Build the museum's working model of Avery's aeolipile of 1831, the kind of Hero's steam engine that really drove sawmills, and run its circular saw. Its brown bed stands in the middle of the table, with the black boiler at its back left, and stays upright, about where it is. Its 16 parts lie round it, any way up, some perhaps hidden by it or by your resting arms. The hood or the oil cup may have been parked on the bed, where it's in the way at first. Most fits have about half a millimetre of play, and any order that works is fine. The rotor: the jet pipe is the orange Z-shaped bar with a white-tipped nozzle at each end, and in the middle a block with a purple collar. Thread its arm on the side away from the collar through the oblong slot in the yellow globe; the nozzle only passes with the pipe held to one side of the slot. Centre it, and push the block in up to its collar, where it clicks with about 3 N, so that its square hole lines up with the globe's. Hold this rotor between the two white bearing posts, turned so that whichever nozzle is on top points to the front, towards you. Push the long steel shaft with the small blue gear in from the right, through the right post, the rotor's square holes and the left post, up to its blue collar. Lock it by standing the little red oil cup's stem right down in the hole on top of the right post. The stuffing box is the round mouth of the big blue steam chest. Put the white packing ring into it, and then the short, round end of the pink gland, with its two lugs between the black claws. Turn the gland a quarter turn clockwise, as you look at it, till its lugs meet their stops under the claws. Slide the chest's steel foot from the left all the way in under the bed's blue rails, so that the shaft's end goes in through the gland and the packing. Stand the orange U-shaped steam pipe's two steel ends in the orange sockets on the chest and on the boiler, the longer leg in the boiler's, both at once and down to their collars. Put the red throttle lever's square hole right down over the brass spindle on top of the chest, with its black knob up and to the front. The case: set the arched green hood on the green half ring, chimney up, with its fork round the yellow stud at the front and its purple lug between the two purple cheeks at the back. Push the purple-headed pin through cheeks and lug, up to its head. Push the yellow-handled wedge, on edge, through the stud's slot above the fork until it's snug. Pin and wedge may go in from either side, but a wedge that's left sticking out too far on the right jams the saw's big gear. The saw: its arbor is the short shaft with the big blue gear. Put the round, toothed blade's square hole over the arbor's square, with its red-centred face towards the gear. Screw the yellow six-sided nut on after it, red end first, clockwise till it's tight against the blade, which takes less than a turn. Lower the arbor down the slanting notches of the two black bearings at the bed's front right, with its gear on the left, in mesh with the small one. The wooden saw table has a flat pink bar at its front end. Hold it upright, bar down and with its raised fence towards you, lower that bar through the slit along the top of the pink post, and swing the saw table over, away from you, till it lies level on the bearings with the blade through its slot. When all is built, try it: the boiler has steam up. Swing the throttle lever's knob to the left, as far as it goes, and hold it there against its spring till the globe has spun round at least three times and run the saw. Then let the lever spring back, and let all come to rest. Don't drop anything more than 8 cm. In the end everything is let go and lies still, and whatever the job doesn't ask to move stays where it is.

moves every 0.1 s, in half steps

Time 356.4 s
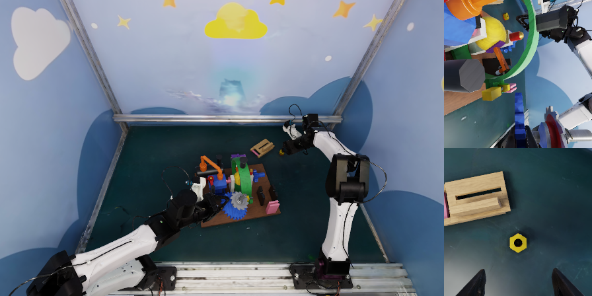C550 R581700421477586546589499546064 L505673337580532550538407500008

R497526517
R494540520501502499500
R491548520
R489546517500500500500
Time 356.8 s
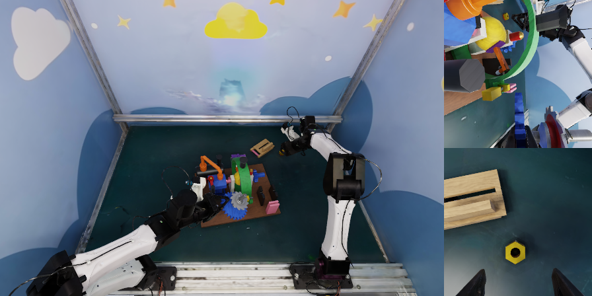C550 R580706423478586546589499545064 L505673337580532550538407500008

R489538514
R493528510
R494522508500500500500
R494516508
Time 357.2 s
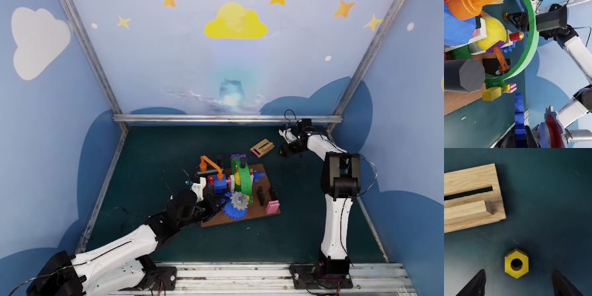C550 R579711425478586545589499545064 L505673337580532550538407500008

R494518508
R494520506
R496516504
R496514504
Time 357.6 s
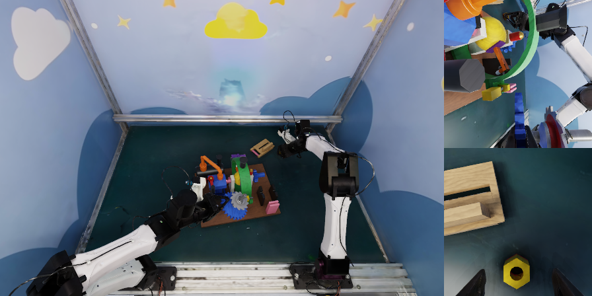C550 R579713426478586546589499545064 L505673337580532550538407500008

R496514504497500500500
R494512503
R496510501
R497508494
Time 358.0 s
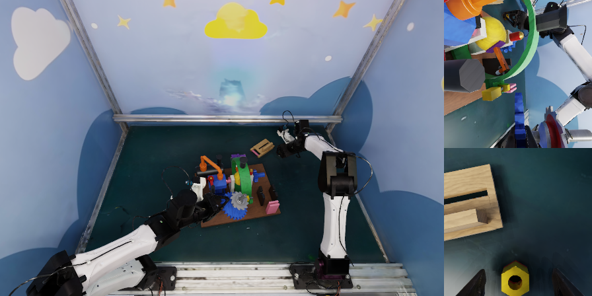C550 R578714427478586546589499545064 L505673337580532550538407500008

R499506493
R499506493
R499506493
R499506493
R499506493
R499504496
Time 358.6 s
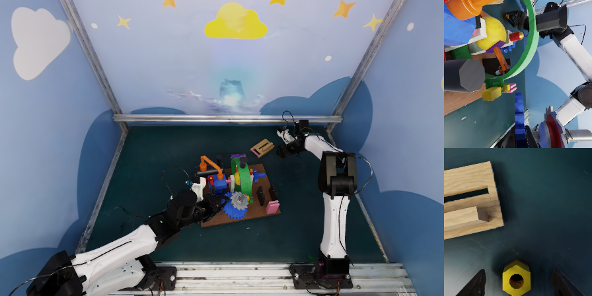C550 R578714427478587545589500545064 L505673337580532550538407500008

R500504497
hold
hold
hold
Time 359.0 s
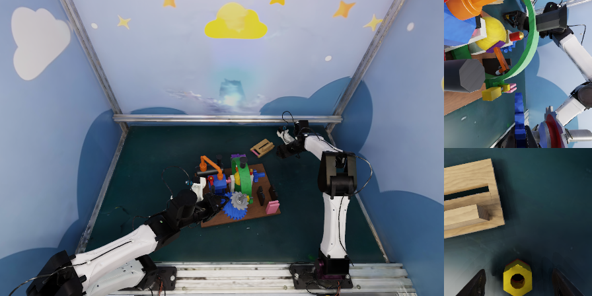C550 R578715426478587544589500545064 L505673337580532550538407500008

hold
hold
R500500500501500499460
R500500500501500499460
R500500500500500500466
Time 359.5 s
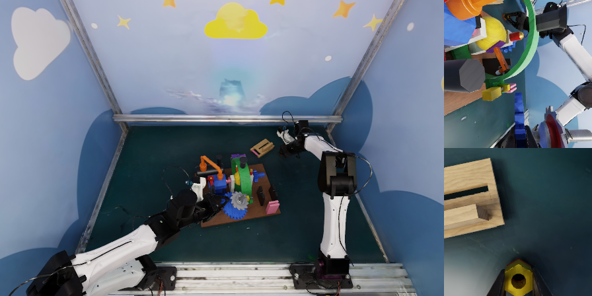C550 R578715426478587544589500545025 L505673337580532550538407500008

R500500500501498501487
R500500500501498501488
R499500499501498501488
R499500499501500501488
hold
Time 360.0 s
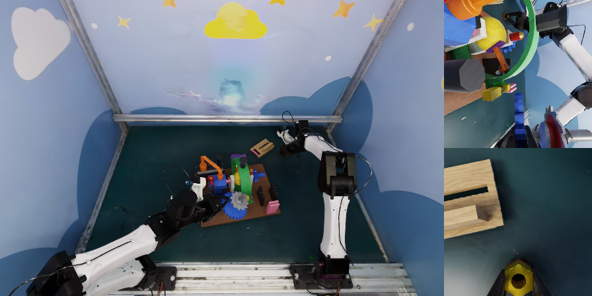C550 R578715427478587545589499545025 L505673337580532550538407500008

hold
hold
R500500494
R500500494
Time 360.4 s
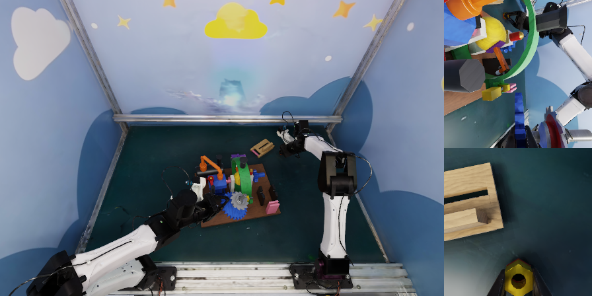C550 R578715427478586546589499545025 L505673337580532550538407500008

R500500494
R500500494
R500500494
R500500494
R500500494
R500500494
R500500494
R500500494
R501500496
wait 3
R500494492496498499490
R499490484492498500490
R492470477490494501490
R485450473490488501490
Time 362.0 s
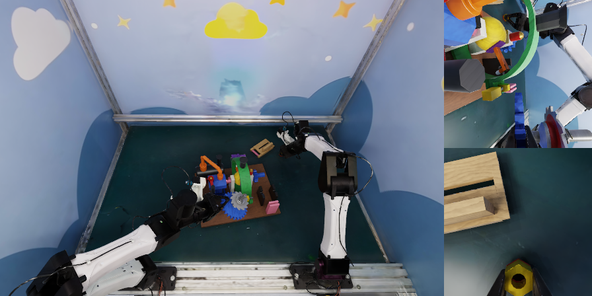C550 R578715423476588540589503546025 L505673337580532550538407500008

R465422464494474503490
R447394460501462504490
R418366451511446506490
R400346444518434510490
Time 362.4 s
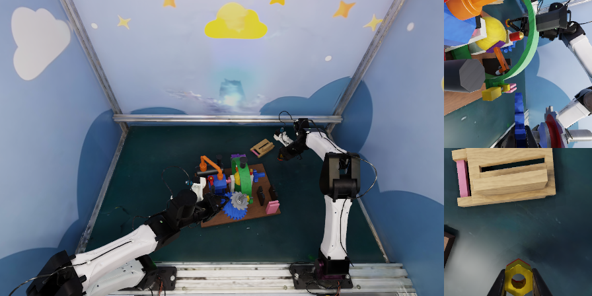C550 R571707412469591527580510559025 L505673337580532550538407500008

R393344431523428511490
R394354422523424514490
R403366410521426516490
R410376400518426516490
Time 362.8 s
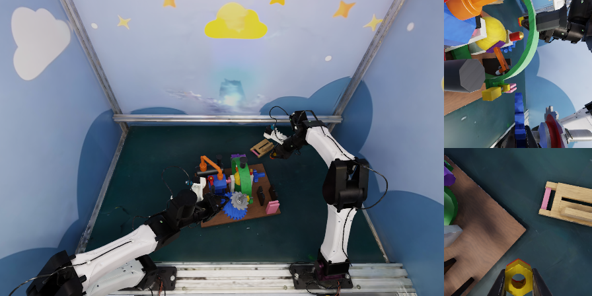C550 R556687399455587519555510583025 L505673337580532550538407500008

R414382391520428517490
R417384385520428520490
R424386378521430521490
R429390374521430524490
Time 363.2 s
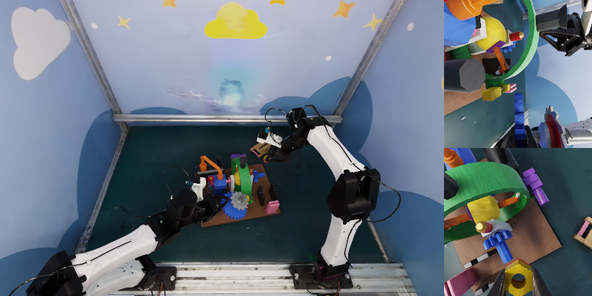C550 R544671381444582508524508597025 L505673337580532550538407500008

R433396369520432526490
R436400367521432527490
R437406365524434530490
R439410364524434533490
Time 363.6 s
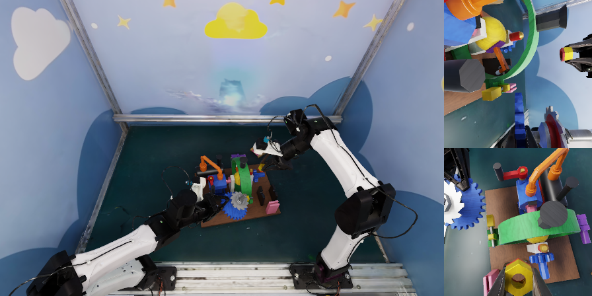C550 R535657359435576494492501600025 L505673337580532550538407500008

R437420368525436534490
R434430374527436536490
R439458392525446531490
R444478412522454526490
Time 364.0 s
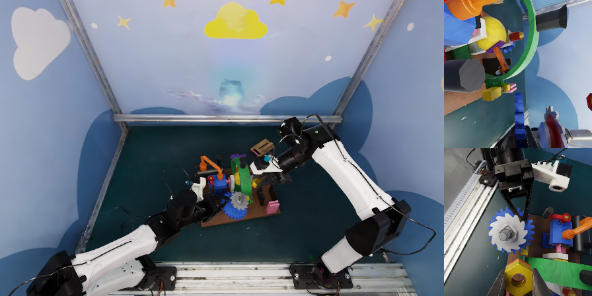C550 R526650338430568479463490592025 L505673337580532550538407500008

R455494446518468521490
R462502473515478518490
R470502496514488514490
R476498504513492513490
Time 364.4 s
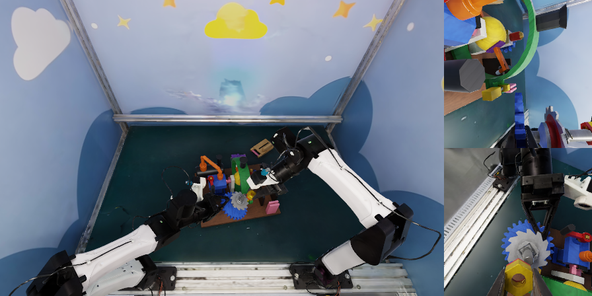C550 R523653331431567473454488588025 L505673337580532550538407500008

R479486510514494514490
R483482508513496513490
R484480507513496513490
R484480507511496511490
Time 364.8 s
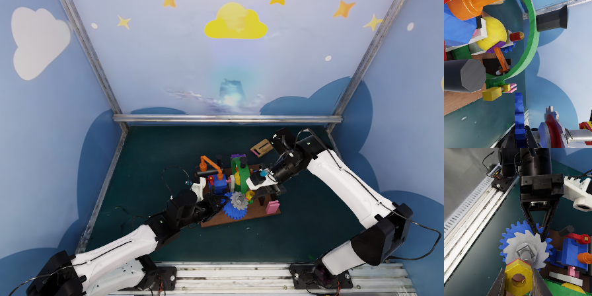C550 R522654332430566473454487588025 L505673337580533551538407500008

R486480506511496511490
R486480506510496510490
R489482506510496510490
R491484506507498507490
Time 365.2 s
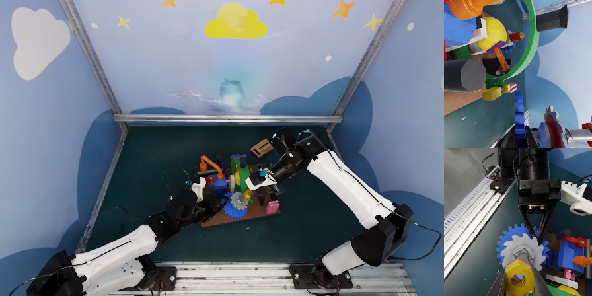C550 R521653332429565474453483587025 L505673337580533551538407500008

R493486504506498506490
R497490503
R499494501
hold
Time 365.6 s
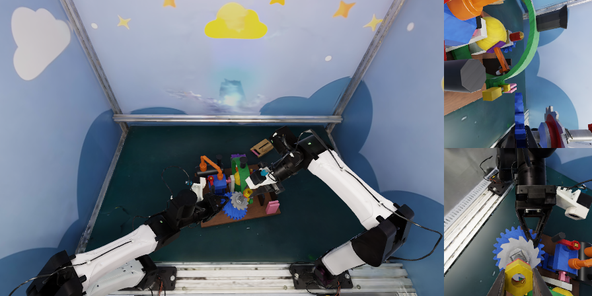C550 R520651332427564475453481586025 L505673337580533551538407500008

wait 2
R499506501
R494514500499502501490
R492520500
R494520497
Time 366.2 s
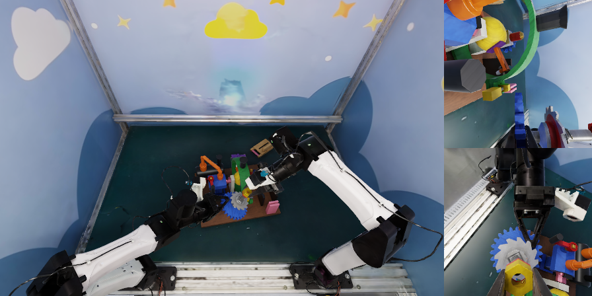C550 R519652333426563476453478585025 L505673337580533551538407500008

R497518497
R500514500496504499490
R501514499494504497490
R501514496494504497490
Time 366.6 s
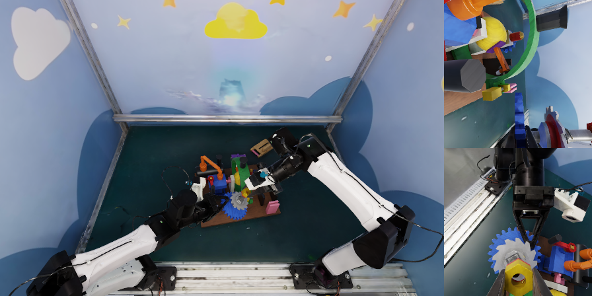C550 R519652333426563477453476585025 L505673337580533551538407500008

R501514496492504497490
R501512496493502496490
R501506499
R500504500
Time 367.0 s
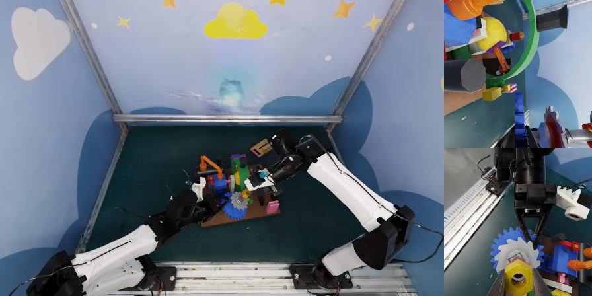C550 R519653332426563476454479586025 L505673337580533551538407500008

hold
hold
hold
hold
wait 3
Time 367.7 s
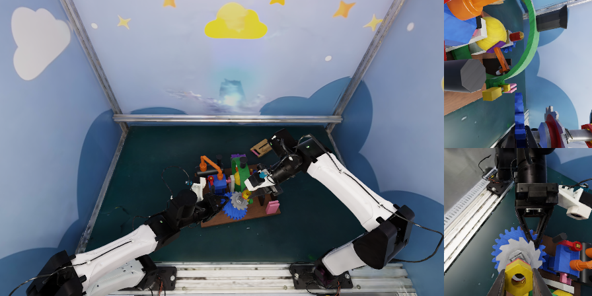C550 R519654332427563475454480586025 L505673337580533551538407500008

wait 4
R499502501
R496512501501500501490
R493516501
R494516503
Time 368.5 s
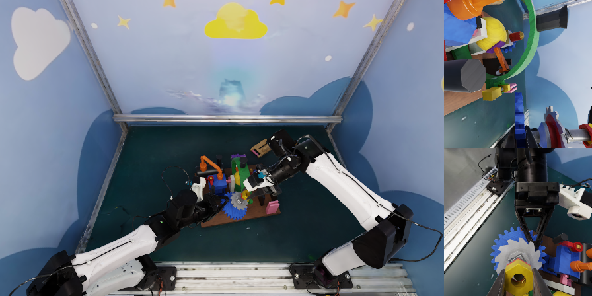C550 R519655332427563475453480586025 L505673337580533551538407500008

R496512501
R497510500
R499510499
R500510497
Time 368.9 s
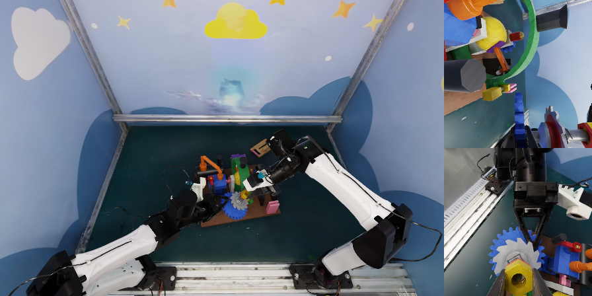C550 R518655333426563475454479586025 L505673337580533551538407500008

R500510497
R501506499
hold
hold
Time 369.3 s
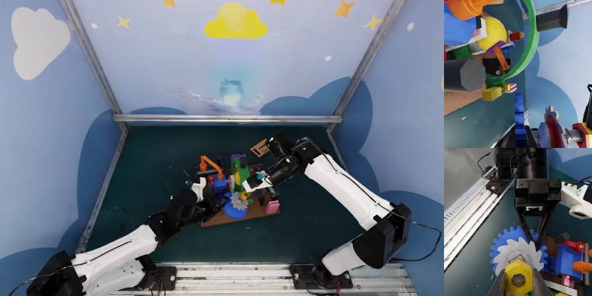C550 R518656332427563475453480586025 L505673337580533550538407500008

hold
R500500500503502503490
R499500501
R497502503
R496502504
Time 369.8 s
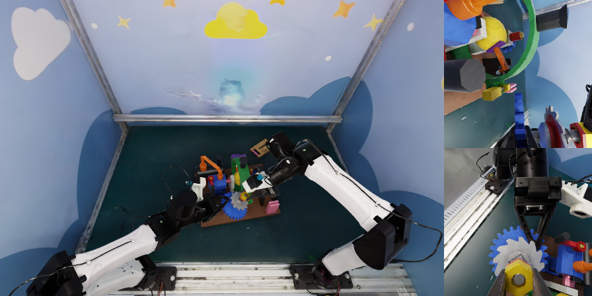C550 R518657333426563476454480587025 L505673337580533551538407500008

R493508504503500503490
R493512504
R494510503
R494510503
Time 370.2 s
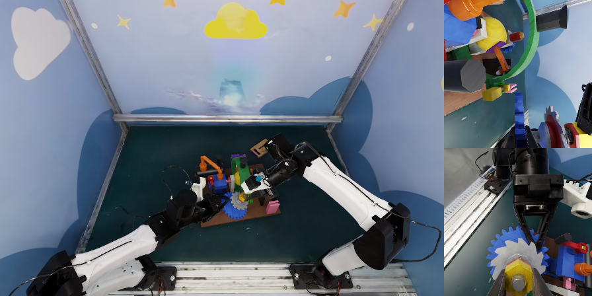C550 R517659333426562475454480587025 L505673337580533551538407500008

R494512503
R496510501
R496508501
R497510500
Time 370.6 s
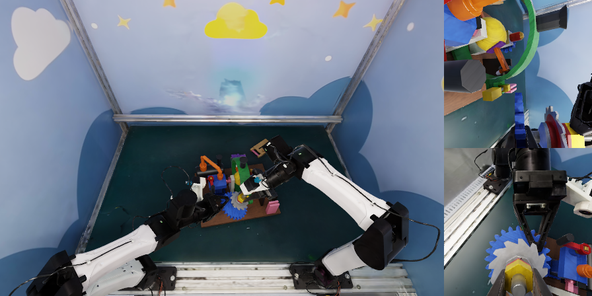C550 R516661333425562475454479587025 L505673337580533551538407500008

R499508499501500499490
R500510497
R500508497 L503496500
R500508497
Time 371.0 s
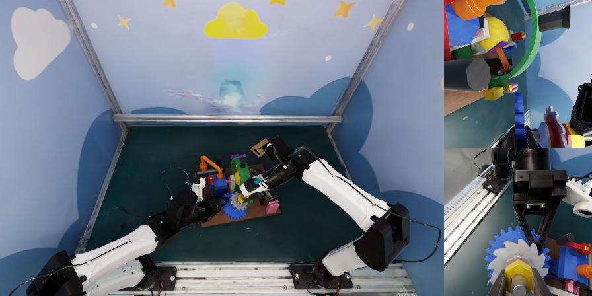C550 R516661333425562476455479587025 L505674337579533551538408501008

R500506497 L503494500
R500506497 L503494500
R500504497 L503494500
R500504497 L503494500
R500500500500500500490 L503494500
L501494501
L501494501
L501494501
R501502501500500500519 L503494500
R501504501500502497519 L503494500
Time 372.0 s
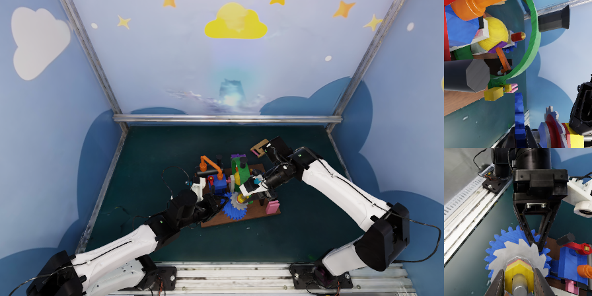C550 R516662332425562476454479587035 L505673338580532551538407500008

R507506501501504490515 L501496501
R511508506506506483500 L497506500
R518508510510510473500 L496510499
R524504513514512463500 L497510497
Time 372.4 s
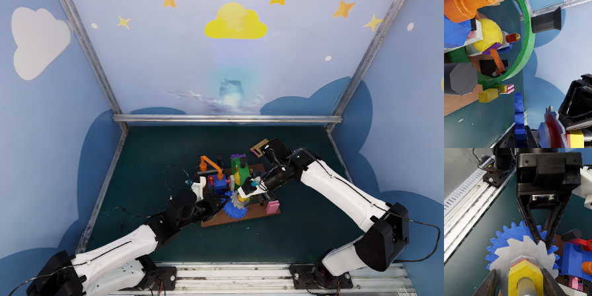C550 R516664332430568478454480587043 L505672338580531551536407499008

R524496513520514458500 L499508499
R525490511523514452500 L499508499
R518484510523514455500 L499508499
R511478511523512461500 L499506499
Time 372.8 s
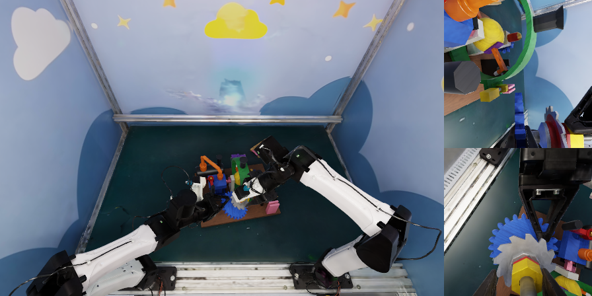C550 R517661331444582489453479586043 L505672338580532551537407499008

R507484513519512465500 L499504499
R506494514514512469500
R510500516510512473500
R510502516509510477500
